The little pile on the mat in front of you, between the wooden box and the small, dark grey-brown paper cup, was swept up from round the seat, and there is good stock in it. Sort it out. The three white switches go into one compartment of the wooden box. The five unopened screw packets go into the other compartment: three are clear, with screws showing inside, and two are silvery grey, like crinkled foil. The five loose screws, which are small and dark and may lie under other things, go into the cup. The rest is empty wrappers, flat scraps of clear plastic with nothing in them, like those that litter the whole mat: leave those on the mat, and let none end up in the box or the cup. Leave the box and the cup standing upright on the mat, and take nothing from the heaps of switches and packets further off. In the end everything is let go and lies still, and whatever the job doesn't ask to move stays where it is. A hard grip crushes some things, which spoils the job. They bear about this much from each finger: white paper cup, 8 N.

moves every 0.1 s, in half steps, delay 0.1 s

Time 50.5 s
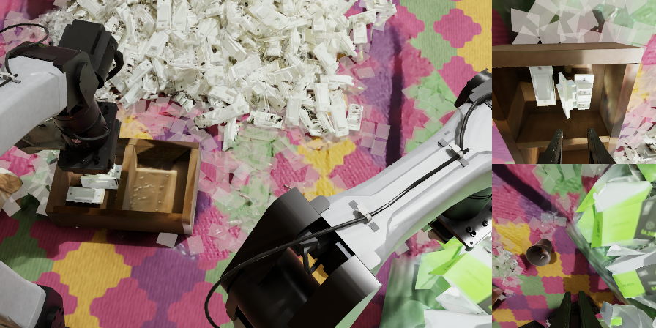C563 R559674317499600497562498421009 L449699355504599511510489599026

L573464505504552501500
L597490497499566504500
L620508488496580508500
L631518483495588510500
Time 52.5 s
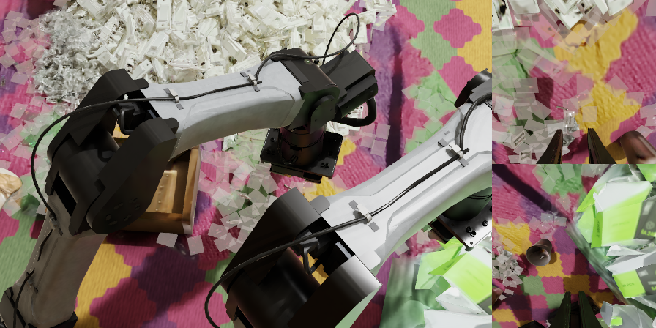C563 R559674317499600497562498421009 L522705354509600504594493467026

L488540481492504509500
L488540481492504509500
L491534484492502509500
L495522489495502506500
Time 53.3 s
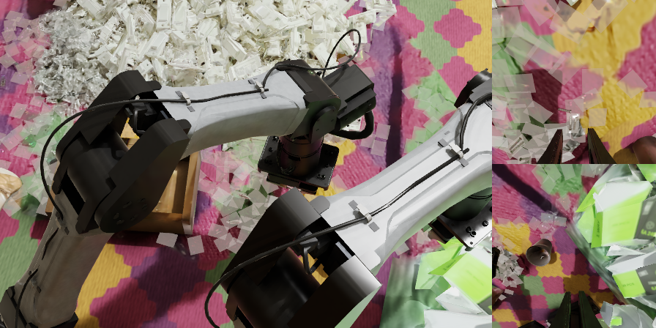C563 R559674317499600497562498421009 L520710351505600500594496466026

L501508497498506501500
L499518496497512503500
L496526495495510506500
L494530494494506506500
L496524495495504506500
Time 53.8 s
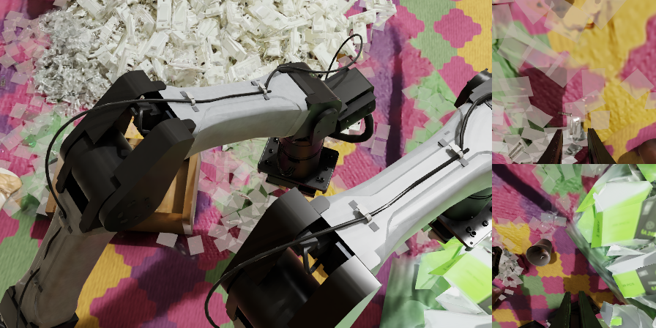C563 R559674317499600497562498421009 L519712351503600499593497462026

L497518497
L497512497
L497510499499500503500
L497508499
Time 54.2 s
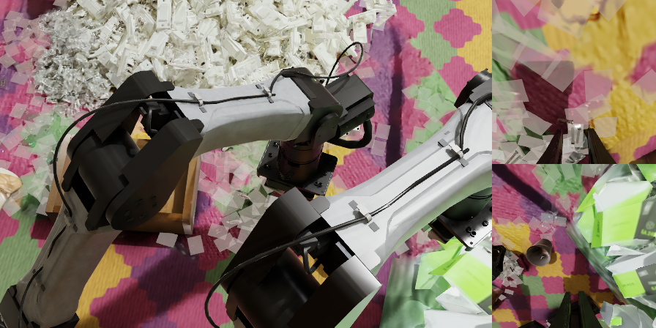C563 R559674317499600497562498421009 L519715351501600498592498461026

L499506498
hold
hold
hold
L500500500498498501474
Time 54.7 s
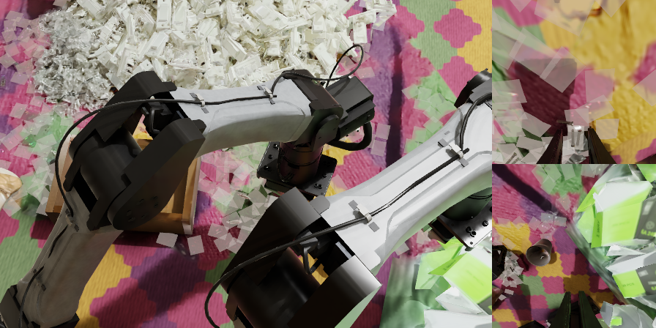C563 R559674317499600497562498421009 L519716350500600497592499461026

L500500500498498501474
L500500500500500500487
L501500502500500500487
L501500502500500500488
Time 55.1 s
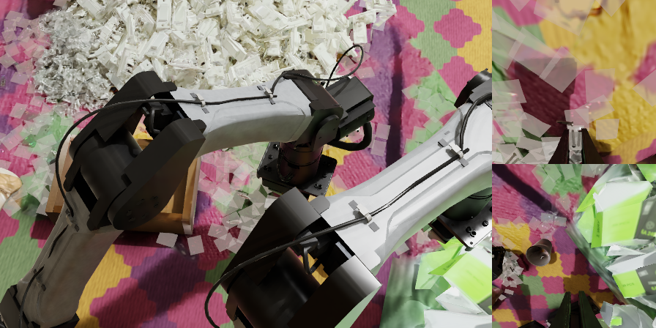C563 R559674317499600497562498421009 L519716350500600497592499461012

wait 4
L506484505503500495490
L508470506504500492490
L511456507507500489490
L514442510509500487490
L509404514510500484490
L503366518512500484490
L475358522512500484490
L446370523510500484490
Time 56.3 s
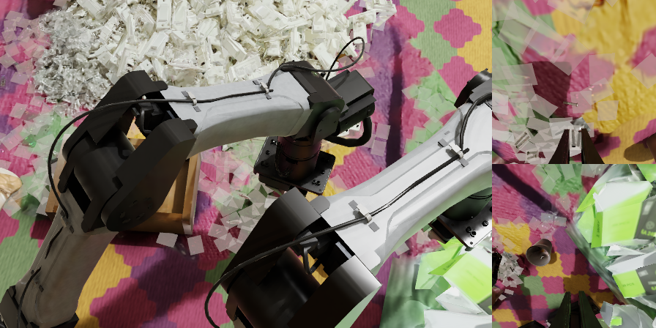C563 R559674317499600497562498421009 L517709349499600496592499461013

L405410523507498489490
L374448520505500494490
L353474512
L347480514504504499490
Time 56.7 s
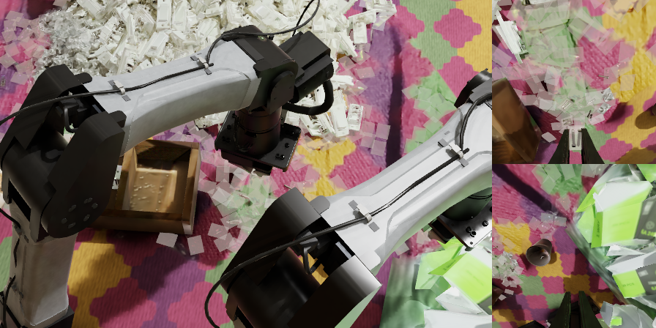C563 R559674317499600497562498421009 L499698352501600496593498463013

L352478515506506498490
L360478516506508498490
L385490513508510498490
L402504509508510498490
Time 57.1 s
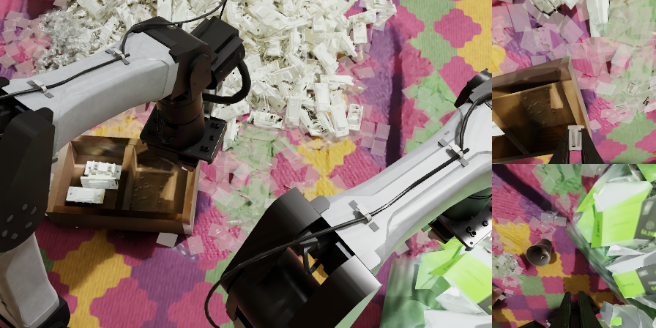C563 R559674317499600497562498421009 L475697354500600495594498465013

L432508504506510498490
L453506502506508498490
L475504501506506498490
L484502501504504499490
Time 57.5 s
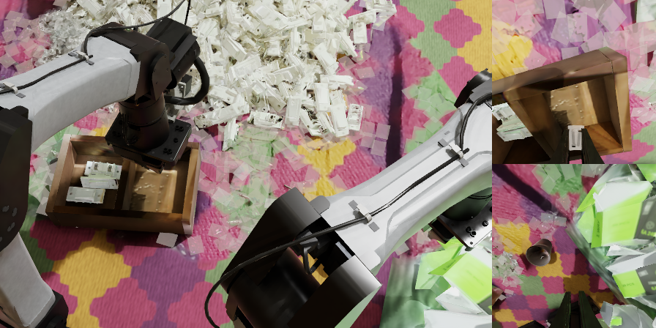C563 R559674317499600497562498421009 L467701354500600494592498462013

L490496501
L490494501
L490494501
L490494501
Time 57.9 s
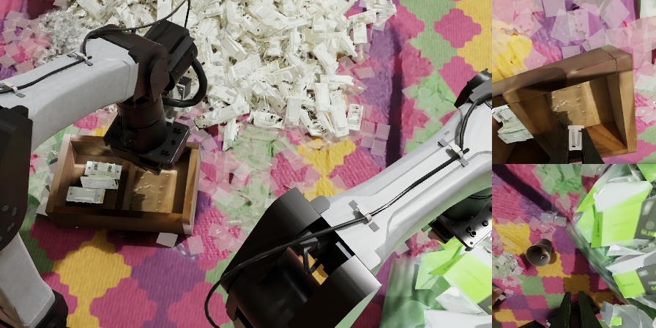C563 R559674317499600497562498421009 L467701354500600494592497461013

L490494501
L490494501
L492492502
L497490503
L499492503
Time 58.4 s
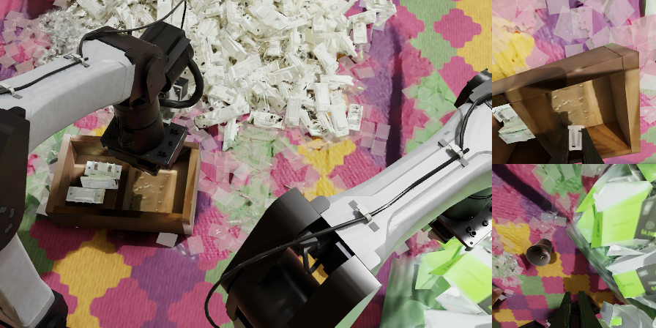C563 R559674317499600497562498421009 L466701354501600495592497461013

L498496501
hold
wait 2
L503518501
L503536501
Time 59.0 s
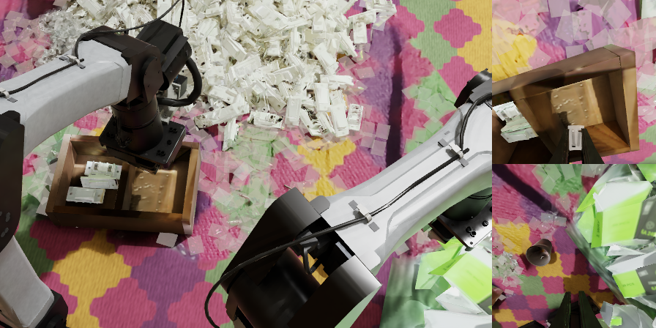C563 R559674317499600497562498421009 L466700355501600496592497461013

L501556497
L500570494495500504490
L497566490491500505490
L496556487489500505490
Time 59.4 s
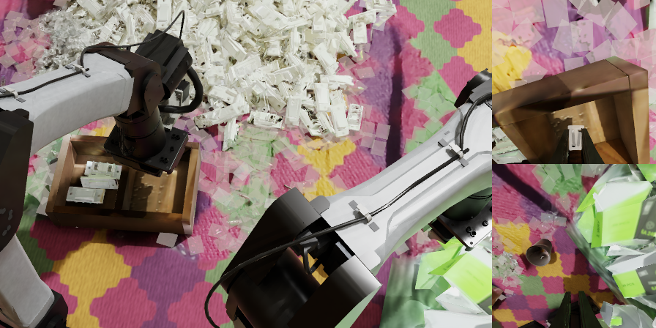C563 R559674317499600497562498421009 L467707356503600499592497461013

L497536490493500504490
L498524492495500504490
L498518492495500504514
L498516494493500504507
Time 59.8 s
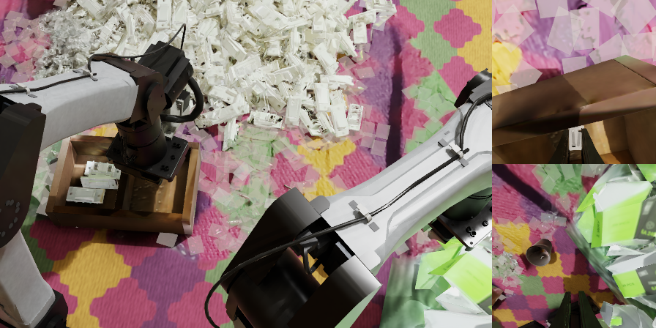C563 R559674317499600497562498421009 L466711355502600498592497461013

L500514494495500504505
L501514496495500504500
L501512496
L499508498
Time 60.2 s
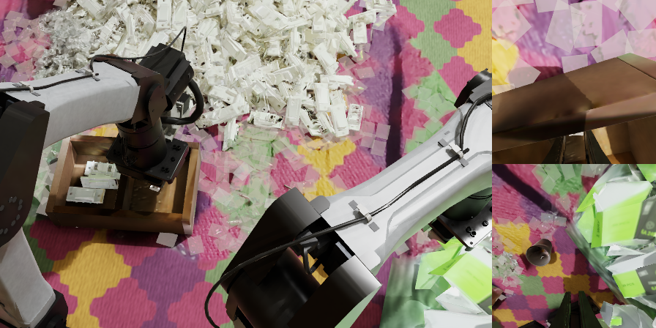C563 R559674317499600497562498421009 L466712355501600497592497461020

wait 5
L504486505506500498500
L505472511509500495500
L509458514514500491500
L512442519522500489500
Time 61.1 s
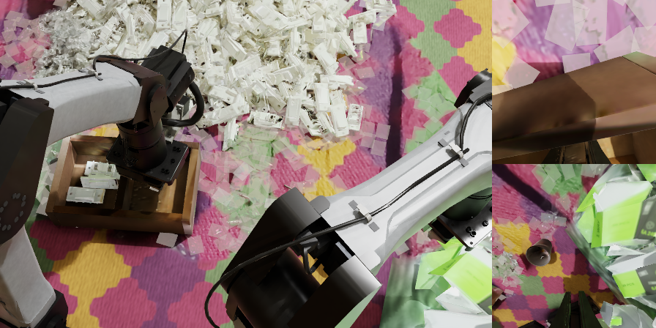C563 R559674317499600497562498421009 L466713355501600497592498461020

L513410523522500489500
L513390523518500490500
L533396517514506491505
L550410512514512491505
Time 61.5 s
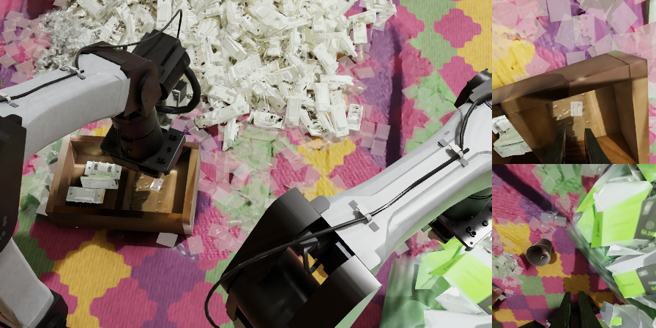C563 R559674317499600497562498421009 L467700356503600502592498461022

L582446489508522493500
L606472476505526496500
L633484463503532497500
L643492456499532498500
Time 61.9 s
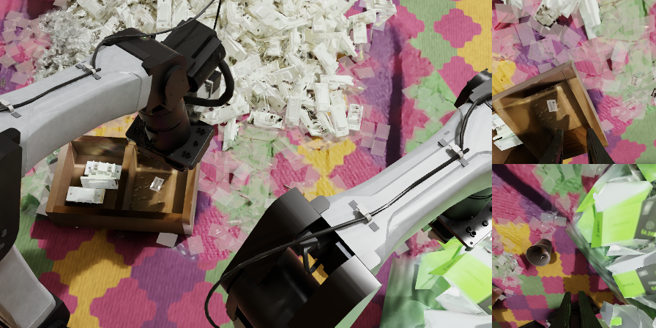C563 R559674317499600497562498421009 L483695353505600503584497446024

L645492453499532498500
L643488456501530496500
L628502460503528495500
L617516464501526496500
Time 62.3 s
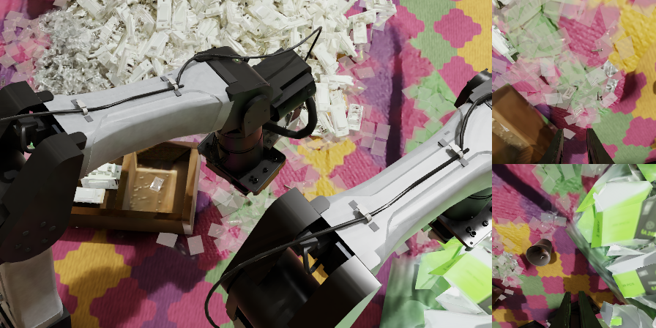C563 R559674317499600497562498421009 L503696345505600501573497432024

L577546472500524500500
L548568481498522501500
L519560488498516501500
L501550489497512503500
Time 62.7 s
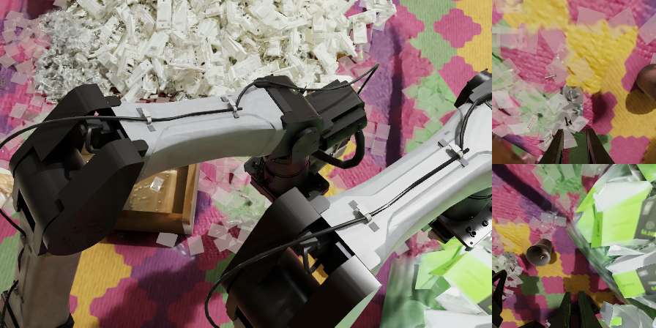C563 R559674317499600497562498421009 L517706342506600501565497424024

L496530487497510503500
L498516488498508501500
L498508488498506501500
L498506488498506501500
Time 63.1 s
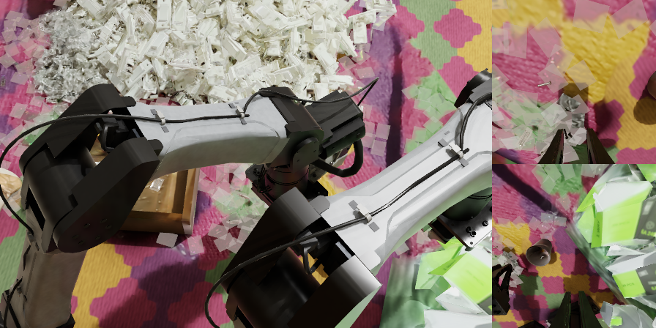C563 R559674317499600497562498421009 L516709342505600501564497423024

L499504490498506501500
L499504490
L501502491
L502500493
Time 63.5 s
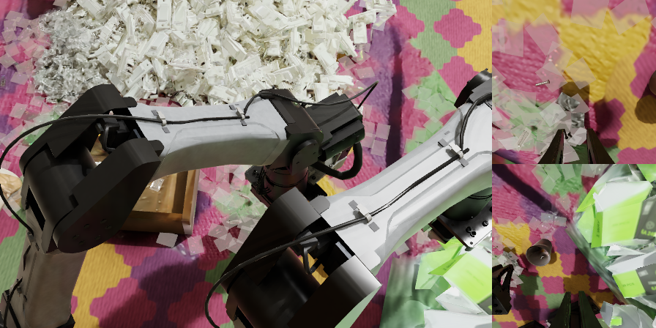C563 R559674317499600497562498421009 L516709341504600500562498422024

L501500496
hold
hold
hold
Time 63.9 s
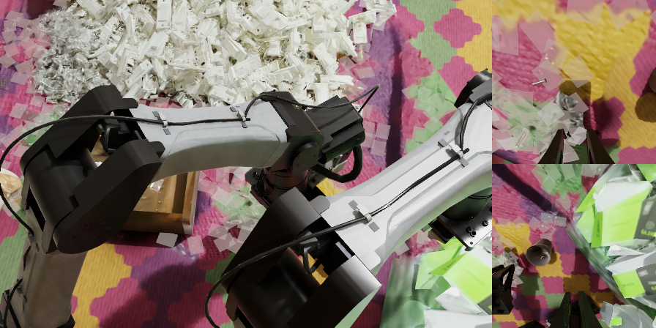C563 R559674317499600497562498421009 L516710341504600500562498421024

hold
L501508496499498503500
L500520492495498506500
L495528491494498508500
L493534492495498510500
L494528494494498508500
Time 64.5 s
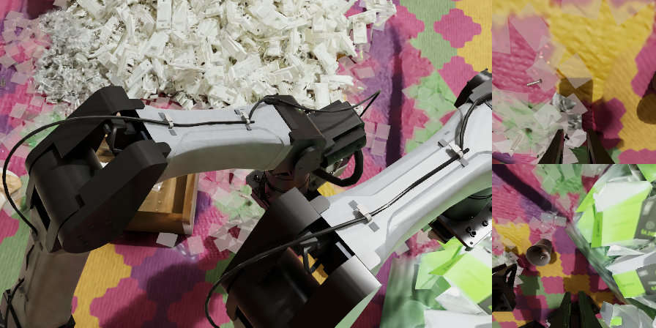C563 R559674317499600497562498421009 L515713340502600499561498421024

L494524495496498508500
L495520497495498506500
L495516497497498505500
L497512499
